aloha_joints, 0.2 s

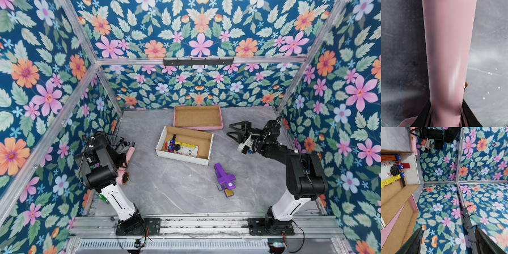R joints 0 100 52 55 -77 -85, 386 -138 237, 21 98 0, -1 0 100, 67. L joints 30 113 79 -65 10 39, 291 445 31, -8 -21 -97, -13 -97 22, 33. Camera -107 50 910, 61 1 -79, 0 -100 -2
[0.517, 1.964, 1.378, -1.135, 0.169, 0.674, 0.34, -0.005, 1.737, 0.913, 0.958, -1.341, -1.475, 0.70]

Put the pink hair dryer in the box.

[0.502, 1.932, 1.437, -1.216, 0.178, 0.652, 0.00, -0.005, 1.737, 0.913, 0.958, -1.341, -1.475, 0.70]
